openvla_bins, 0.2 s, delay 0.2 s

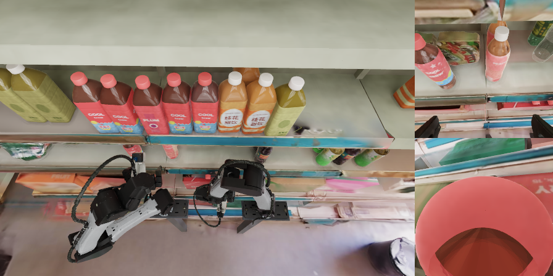R 103 278 1050, 32 10 94, -93 -13 33, 63. L -232 119 785, 5 -45 89, 100 3 -4, 93. Camera 1297, 0 -51 -86

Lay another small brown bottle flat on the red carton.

128 121 134 127 131 118 63 128 128 128 128 128 128 255
